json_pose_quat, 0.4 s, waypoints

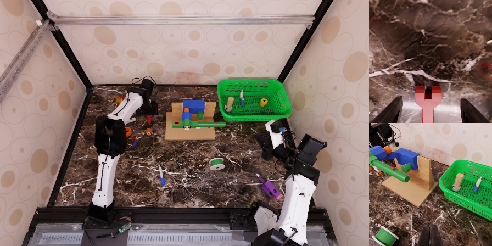R 273 -304 235, 77 52 -36, 56 -83 -1, 0. L 525 181 31, 26 0 -97, 9 -100 3, 67. Camera -89 -15 912, 53 0 -85, 0 -100 0
{"right": {"position": [0.273, -0.304, 0.235], "rotation": [0.170, -0.790, -0.236, -0.540], "gripper": 0.000}, "left": {"position": [0.525, 0.181, 0.031], "rotation": [0.007, 0.990, 0.049, 0.132], "gripper": 0.067}}

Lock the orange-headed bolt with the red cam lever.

{"left": {"position": [0.526, 0.184, 0.018], "rotation": [0.003, 0.991, 0.052, 0.123], "gripper": 0.066}}
